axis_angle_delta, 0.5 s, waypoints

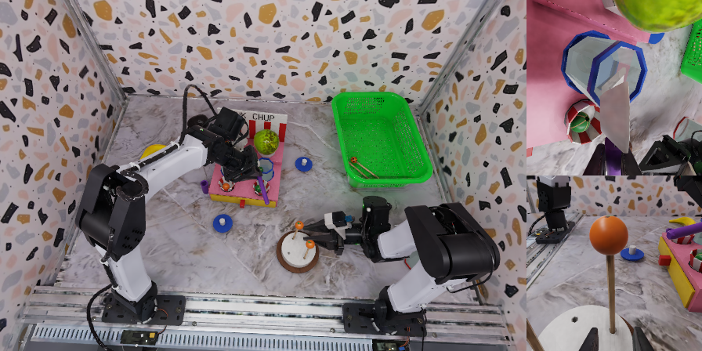R 196 -111 71, 1 99 -13, 100 -1 1, 26. L 348 34 121, 13 -57 -81, 19 -79 59, 12. Camera -102 14 843, 53 0 -85, 4 -100 2

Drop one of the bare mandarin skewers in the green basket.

right position: 0.4 0.9 0.7; rotation: 0.14 -0.85 -0.51 2.3; gripper: 2.6
left rotation: 0.42 0.89 0.19 0.1; gripper: 0.5
